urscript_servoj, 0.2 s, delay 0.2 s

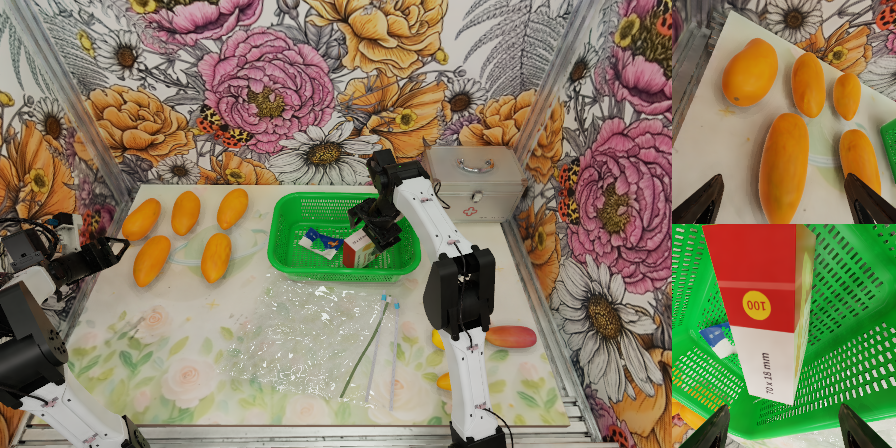R joints 17 130 129 -77 -14 68, 456 -131 140, 14 29 -95, -75 -59 -29, 80. L joints 35 106 68 -9 43 1, 438 470 122, 80 -27 -53, 2 -87 49, 89. Camera -136 -47 878, 65 -2 -76, -1 -100 1
servoj([0.2882, 2.2706, 2.2439, -1.3411, -0.2460, 1.1826]) # right
rq_move(44) # right
servoj([0.6142, 1.8483, 1.1799, -0.1581, 0.7448, 0.0166]) # left
rq_move(19) # left

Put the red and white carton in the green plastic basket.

servoj([0.2861, 2.2403, 2.2690, -1.3755, -0.2503, 1.1815]) # right
rq_move(42) # right
rq_move(20) # left
